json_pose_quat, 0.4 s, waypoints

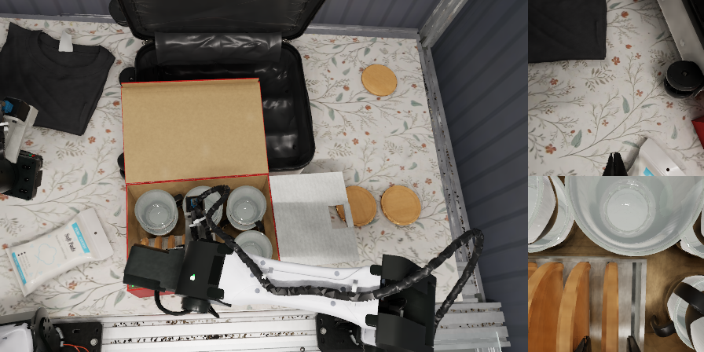R 137 26 114, 35 2 -94, 9 -100 1, 25. L 292 306 182, 54 -15 -83, -26 -97 1, 0. Camera 1 7 886, 35 -13 -93, -4 -99 12
{"right": {"position": [0.137, 0.026, 0.114], "rotation": [0.004, -0.983, -0.044, -0.178], "gripper": 0.025}, "left": {"position": [0.292, 0.306, 0.182], "rotation": [0.041, 0.948, -0.125, 0.290], "gripper": 0.000}}

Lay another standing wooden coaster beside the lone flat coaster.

{"right": {"rotation": [0.003, -0.982, -0.047, -0.181]}, "left": {"position": [0.292, 0.305, 0.182], "rotation": [0.042, 0.948, -0.125, 0.288]}}
